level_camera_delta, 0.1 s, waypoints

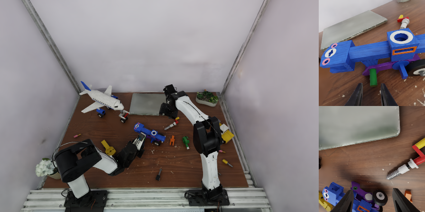R 40 777 555, -28 94 22, 93 32 -17, 59. L -103 846 415, 36 39 85, 86 21 -46, 29. Camera 896, 0 78 63, 100 -1 0

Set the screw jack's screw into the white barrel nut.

R530517504489523489503 L501501500499501500501
